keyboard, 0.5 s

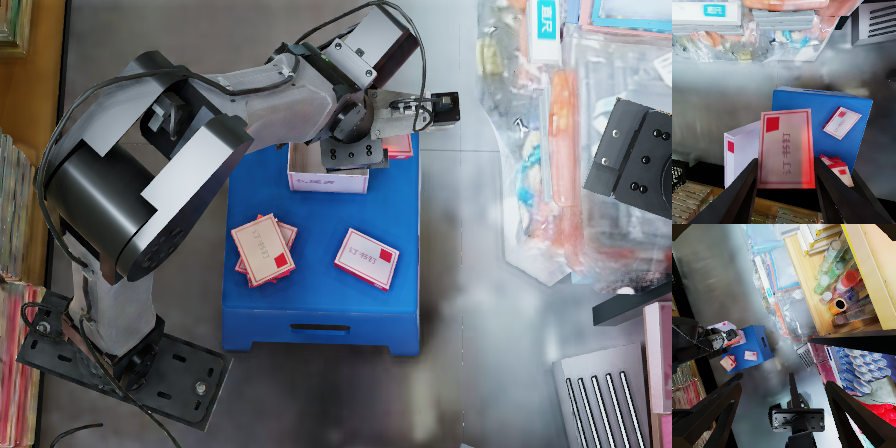R 263 676 209, 16 89 43, 94 0 -35, 92. L 39 1005 347, 24 96 16, 8 15 -99, 57. Camera 1459, 1 97 23, 100 -1 0

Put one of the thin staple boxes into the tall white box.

L> d5 f28 w17 k2 e3 j11 x14
